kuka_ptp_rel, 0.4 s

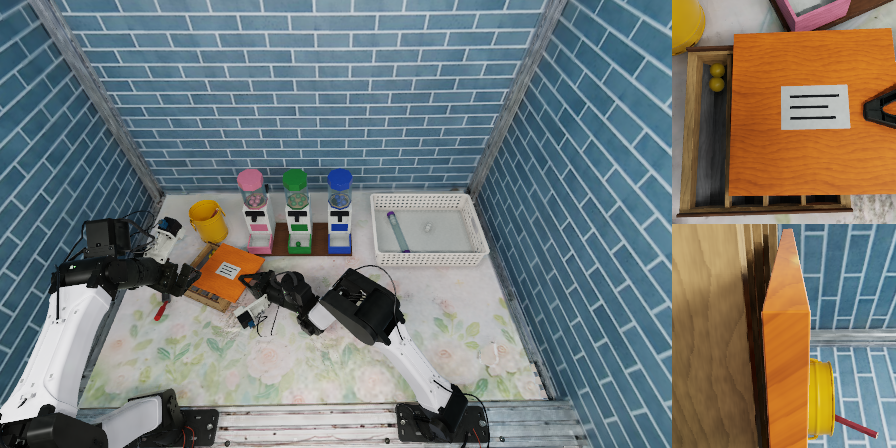R joints 51 138 69 68 -14 -91, 345 186 73, 43 90 -3, 2 3 100, 6. L joints 10 66 64 -54 20 28, 293 297 211, 57 -25 -78, -42 -91 -1, 91. Camera -120 -62 867, 64 -1 -77, -1 -100 0

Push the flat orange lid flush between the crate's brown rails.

R: PTP_REL {A1 0.10, A2 0.22, A3 -0.14, A4 0.65, A5 0.37, A6 -0.04}
R: GRIP(0.0)
L: PTP_REL {A1 0.00, A2 -0.07, A3 0.00, A4 -0.02, A5 0.00, A6 0.00}
L: GRIP(92.1)
